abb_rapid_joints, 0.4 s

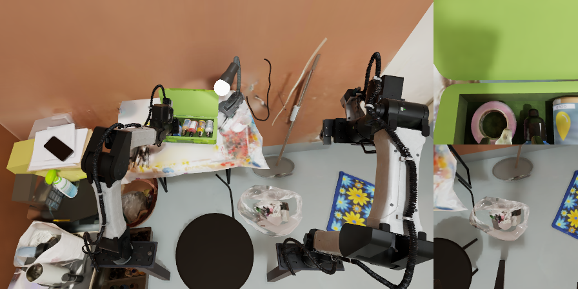R joints -14 76 98 -83 -6 -10, 274 -361 312, 47 -1 -88, -4 -100 -1, 94. L joints -13 121 73 9 -6 -6, 543 210 60, 78 -6 -62, -7 -100 2, 28. Camera -136 -17 855, 57 2 -82, 2 -100 -2
T_ROB_R: MoveAbsJ [-13.7,76.5,97.7,-83.3,-5.8,-10.2], vmax, fine, tool0;
T_ROB_R: g_MoveTo 94.0;
T_ROB_L: MoveAbsJ [-12.5,120.6,72.9,9.3,-6.3,-6.0], vmax, fine, tool0;
T_ROB_L: g_MoveTo 28.2;

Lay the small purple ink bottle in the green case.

T_ROB_L: MoveAbsJ [-11.8,112.2,68.1,5.6,-5.6,-4.7], vmax, fine, tool0;
T_ROB_L: g_MoveTo 27.9;
